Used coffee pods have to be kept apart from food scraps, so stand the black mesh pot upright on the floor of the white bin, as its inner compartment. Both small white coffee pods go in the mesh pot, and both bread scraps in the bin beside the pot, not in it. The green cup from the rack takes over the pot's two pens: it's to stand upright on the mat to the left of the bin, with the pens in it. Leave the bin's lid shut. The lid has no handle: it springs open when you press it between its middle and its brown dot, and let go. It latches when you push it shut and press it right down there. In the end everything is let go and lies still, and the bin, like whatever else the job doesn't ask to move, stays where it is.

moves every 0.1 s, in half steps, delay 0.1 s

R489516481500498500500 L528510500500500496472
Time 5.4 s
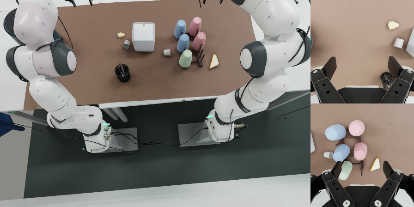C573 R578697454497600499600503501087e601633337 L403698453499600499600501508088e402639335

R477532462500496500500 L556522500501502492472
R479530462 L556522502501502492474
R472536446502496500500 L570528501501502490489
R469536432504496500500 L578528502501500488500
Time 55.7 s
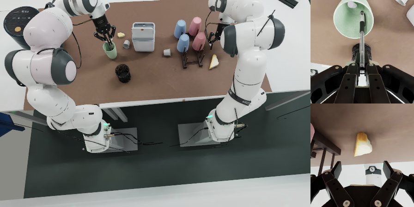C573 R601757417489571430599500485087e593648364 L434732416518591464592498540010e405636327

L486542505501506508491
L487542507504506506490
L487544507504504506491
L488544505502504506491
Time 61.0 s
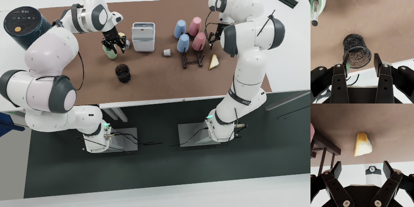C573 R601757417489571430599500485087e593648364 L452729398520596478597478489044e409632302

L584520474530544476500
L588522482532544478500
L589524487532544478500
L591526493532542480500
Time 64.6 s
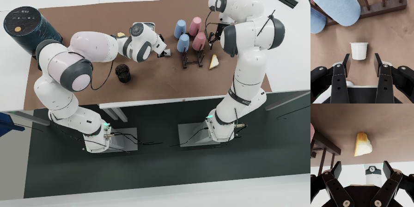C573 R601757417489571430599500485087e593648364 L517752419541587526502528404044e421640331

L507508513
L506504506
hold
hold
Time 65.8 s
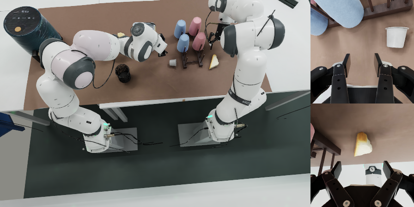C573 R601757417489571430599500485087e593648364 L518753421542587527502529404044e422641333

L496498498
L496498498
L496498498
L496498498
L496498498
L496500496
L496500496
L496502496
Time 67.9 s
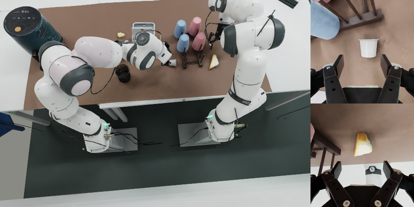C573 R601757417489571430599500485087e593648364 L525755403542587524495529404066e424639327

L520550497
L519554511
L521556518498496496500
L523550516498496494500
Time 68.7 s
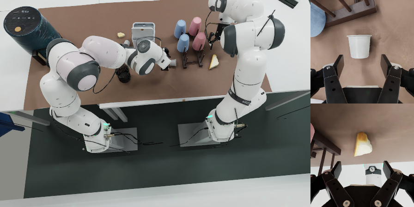C573 R601757417489571430599500485087e593648364 L524766403542587525495529405066e427643333

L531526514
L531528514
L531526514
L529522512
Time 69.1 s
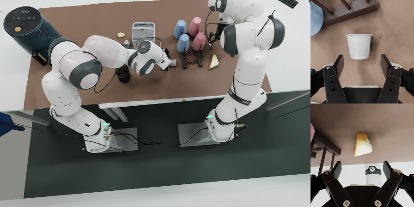C573 R601757417489571430599500485087e593648364 L524768404542587525495529405066e428644335

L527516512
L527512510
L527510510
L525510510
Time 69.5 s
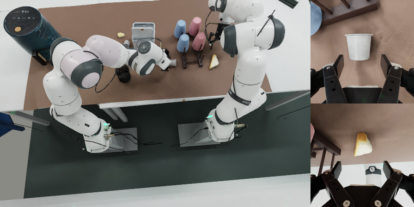C573 R601757417489571430599500485087e593648364 L525769404542587525495529404066e429645336

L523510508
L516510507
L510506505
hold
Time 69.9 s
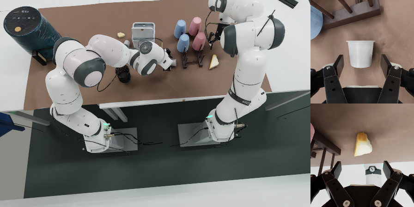C573 R601757417489571430599500485087e593648364 L528770405543587525497529404066e430646338

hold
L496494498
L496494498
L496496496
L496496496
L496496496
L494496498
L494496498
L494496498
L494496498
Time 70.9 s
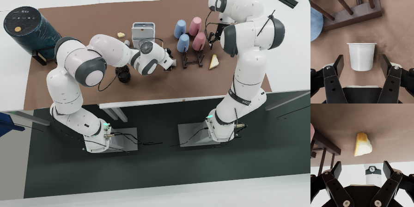C573 R601757417489571430599500485087e593648364 L529770406544586525497529404066e431647338

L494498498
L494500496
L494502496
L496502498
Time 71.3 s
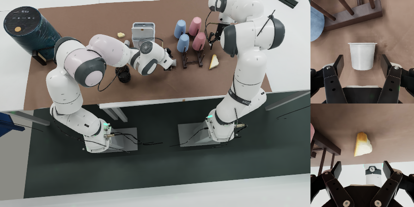C573 R601757417489571430599500485087e593648364 L528770406544586525497529404066e430646338

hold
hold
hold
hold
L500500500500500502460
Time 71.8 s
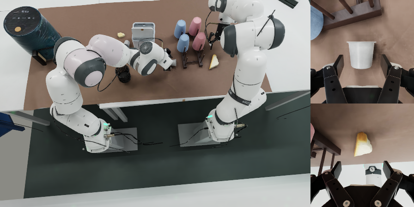C573 R601757417489571430599500485087e593648364 L528770405543587525497529404066e430646338

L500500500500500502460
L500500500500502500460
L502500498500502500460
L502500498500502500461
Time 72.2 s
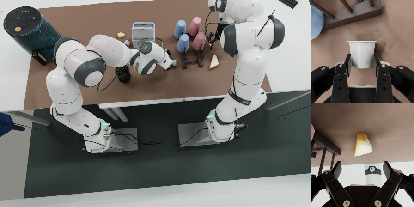C573 R601757417489571430599500485087e593648364 L528770406543587525497529404039e431646337

L502500498500502500461
L502500498500502500461
hold
hold
hold
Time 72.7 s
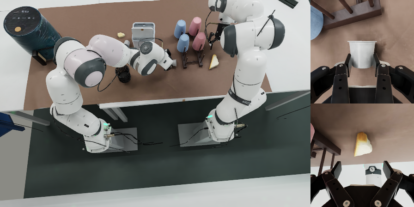C573 R601757417489571430599500485087e593648364 L528770405543587525497529404039e430646337

hold
L498474496
L497450490
L470420476494494504490
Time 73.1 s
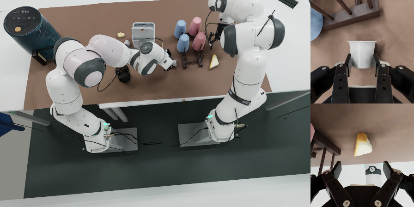C573 R601757417489571430599500485087e593648364 L528768405544587524497529404039e429644335

L443400464490486505490
L415410462483476507490
L399430460483472509490
L395450460483472509490
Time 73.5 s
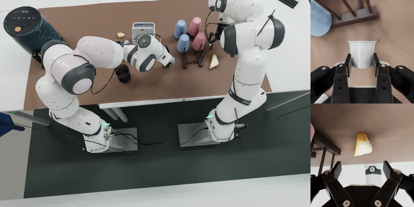C573 R601757417489571430599500485087e593648364 L520755401538590521502522403039e422639325

L424472470488478505490
L430476471486476503490
L430476473484472503490
L422470472482470503490
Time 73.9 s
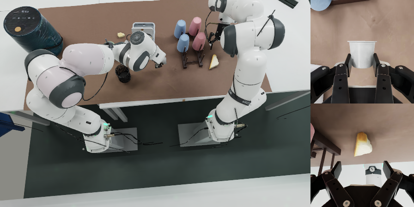C573 R601757417489571430599500485087e593648364 L508752397531593518510516402039e417634313

L439472479488474501490
L436466477488474503490
L430466475488472503490
L420462472484468505490
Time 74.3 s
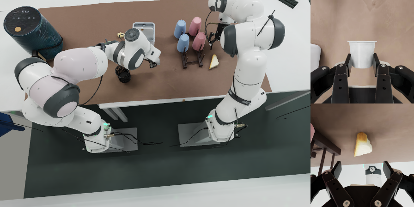C573 R601757417489571430599500485087e593648364 L497748394525596515520510403039e413633305

L437468479488474501490
L438464477490474501490
L434464473490472501490
L426462470488470503490
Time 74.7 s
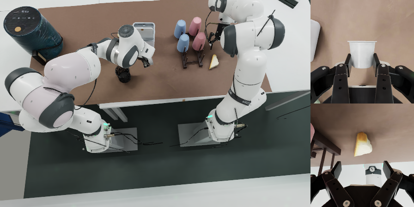C573 R601757417489571430599500485087e593648364 L486744391518598512531506405039e410632296

L443468478490476501490
L442466478492474501490
L436466475492472503490
L426464474490470505490
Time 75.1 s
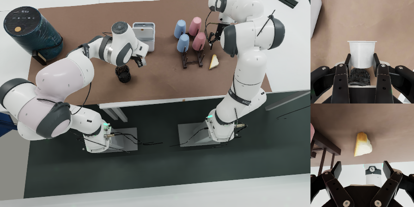C573 R601757417489571430599500485087e593648364 L475740388513599508542502409039e408633288

L443468482494476504490
L439466481496476504490
L433466481495474508490
L421464478493472510490
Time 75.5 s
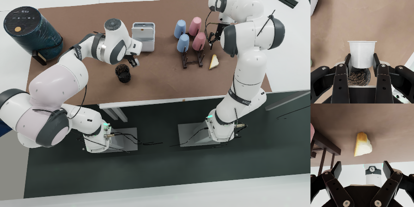C573 R601757417489571430599500485087e593648364 L465736385508600504552499415039e406634281

L441470484498478506490
L439476483498476506490
L431486479495474508490
L435490481495476508490
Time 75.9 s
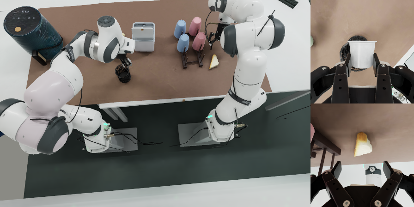C573 R601757417489571430599500485087e593648364 L454733382502600500562499421039e406636276

L453518488500482504490
L475546492502488502490
L490568495502492500490
L500576502504496498490
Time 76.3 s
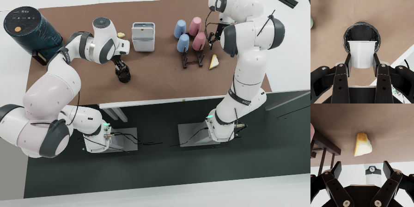C573 R601757417489571430599500485087e593648364 L446738379498600498567500426039e406637274

L510558507
L518554507
L521548510
L523546510
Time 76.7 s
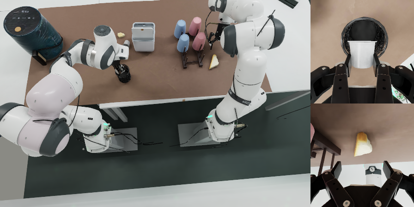C573 R601757417489571430599500485087e593648364 L444746379497600499568501426039e406636275

L523542510
L523536508
L523530508
L524532506
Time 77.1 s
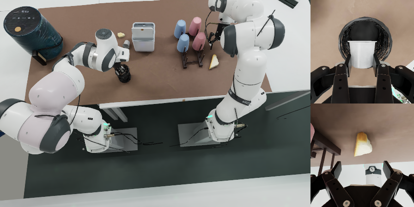C573 R601757417489571430599500485087e593648364 L444749379497600500567501426039e407636277

L522538504
L522544502
L520548499
L518548497
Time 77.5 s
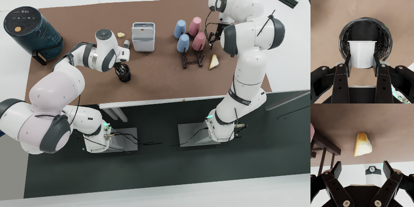C573 R601757417489571430599500485087e593648364 L445750380498600501567502426039e407636277

L518548495
L519548493496496496490
L519548493496496496490
L519548493496498496490
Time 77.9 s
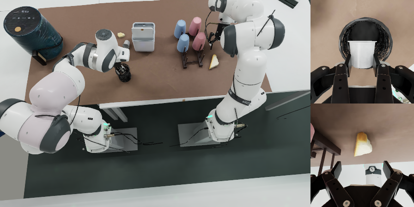C573 R601757417489571430599500485087e593648364 L445750380498600502568503426039e407636277

L519548493496498498490
L519548493496498498490
L519548493496498498490
L517548493494498496490
L517548493494498496490
L513538493494498496490
L510526495494498496490
L506514496494498496490
L502502498494498496490
L504496498494498498490
L508488501
L516486503
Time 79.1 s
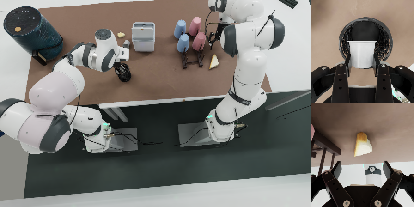C573 R601757417489571430599500485087e593648364 L444749380498600500568502427039e407636277

L523484508
L525484510
L523486510
L521490510
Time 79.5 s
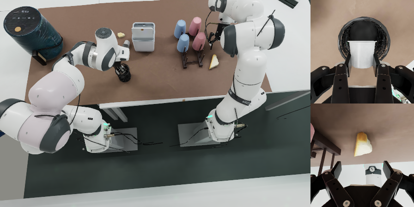C573 R601757417489571430599500485087e593648364 L445748380498600500568501427039e407636277

L519492507
L519494507
L519494507
L519496507
L516498503
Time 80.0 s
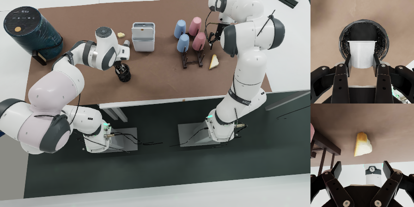C573 R601757417489571430599500485087e593648364 L446747381498600500568501427039e407635277

L512502503
L506504500
L500502502
hold
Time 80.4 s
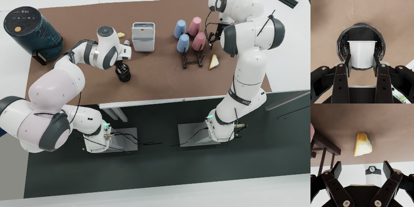C573 R601757417489571430599500485087e593648364 L448747381499600499568500427039e406635279

hold
hold
hold
hold
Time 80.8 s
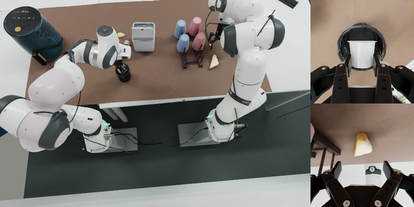C573 R601757417489571430599500485087e593648364 L448747381499600499569500427039e406635280

L500510500
L502520502
L502530502
L500536502
L500538502
L500530502
L500526500
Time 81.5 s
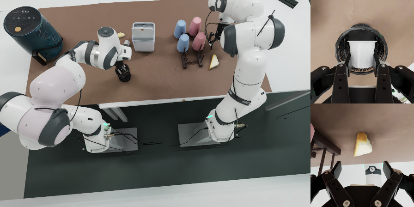C573 R601757417489571430599500485087e593648364 L448751381499600498568499427039e407634282

L500526500
L498528500
L498528498
L498524498
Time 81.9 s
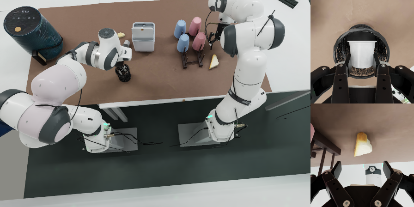C573 R601757417489571430599500485087e593648364 L448753381499600498568499427039e407634284

L498518500
L500514500
L500510500
L500510500
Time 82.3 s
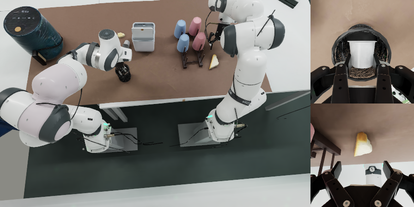C573 R601757417489571430599500485087e593648364 L448754381499600498568499427039e407634285

L500510500
L498508500
L498506500
L496502500
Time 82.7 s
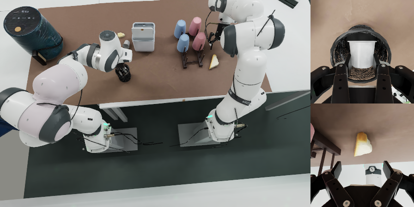C573 R601757417489571430599500485087e593648364 L448756381499600499568500427039e407634285

hold
L496498502
L496498502
hold
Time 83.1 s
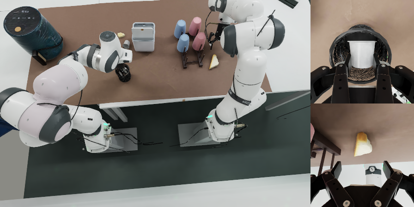C573 R601757417489571430599500485087e593648364 L448756381499600499568500427039e407634285

hold
hold
hold
hold
L500498500502500498514
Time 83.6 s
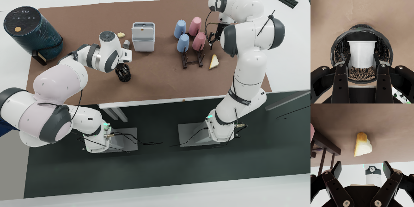C573 R601757417489571430599500485087e593648364 L447756381499600499569500427039e408634285

L500498500502500498507
L500498498500500498507
hold
hold
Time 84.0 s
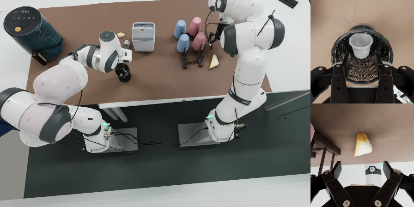C573 R601757417489571430599500485087e593648364 L448756381499600500569501427045e408634285

hold
hold
hold
hold
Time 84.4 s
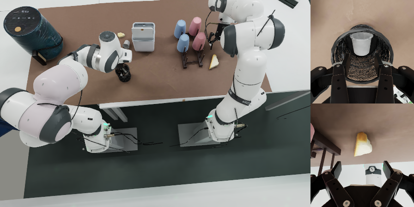C573 R601757417489571430599500485087e593648364 L447756381499600500569501427045e408634284

hold
hold
L502476500
L502452500
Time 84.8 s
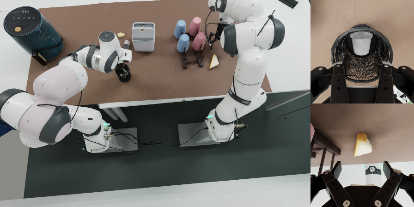C573 R601757417489571430599500485087e593648364 L447756381499600500569501428045e407634283

L501414510498500498500
L503382520498498496500
L503392546499492492500
L499414570497486490500
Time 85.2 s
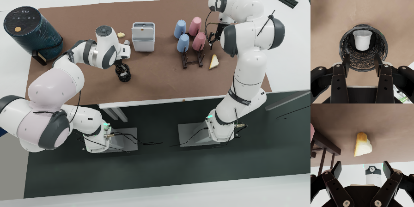C573 R601757417489571430599500485087e593648364 L447742383501600501571500429045e406635279

L496444582495482488500
L497470594491480487500
L500488602487478485500
L504498607485478485500
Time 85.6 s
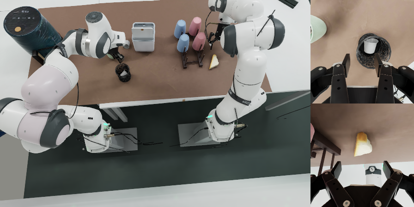C573 R601757417489571430599500485087e593648364 L446733394508600503577496436045e406634282

L506504613483476485500
L507508617485474485500
L507508617485474487500
L505512619485474487500
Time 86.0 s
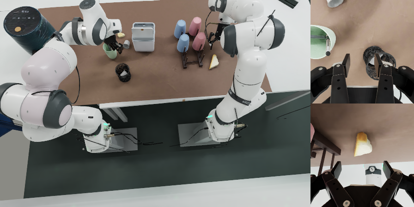C573 R601757417489571430599500485087e593648364 L445732408516599501582487445045e407632296

L505514619483472485500
L503516617483472485500
L501524616481472485500
L501532616481472485500
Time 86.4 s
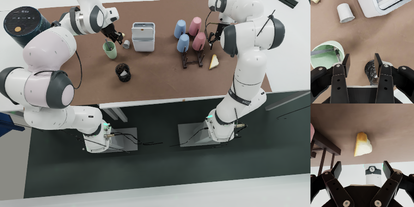C573 R601757417489571430599500485087e593648364 L445731422524597499587479456045e407633310

L502538612481472485500
L501560600479470484500
L501576588479470484500
L500580574479472484500
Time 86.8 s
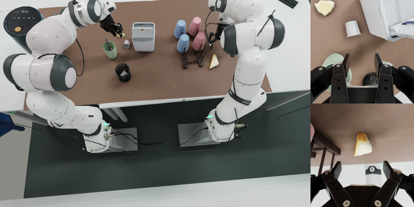C573 R601757417489571430599500485087e593648364 L445736435532595497590469469045e406635324

L502582558483476489500
L501578546487478491500
L501570536488482493500
L502562530490484495500
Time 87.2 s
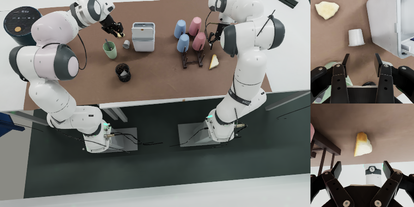C573 R601757417489571430599500485087e593648364 L445745440538592494590461479045e405638333

L500548526492488497500
L500544526492488497500
L498542524492488497500
L498544524492488497500
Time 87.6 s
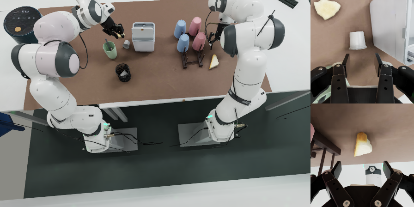C573 R601757417489571430599500485087e593648364 L445748440540591494590459483045e405640336

L498546524492490497500
L498548524492490497500
L498546524492490497500
L498540524494492500500
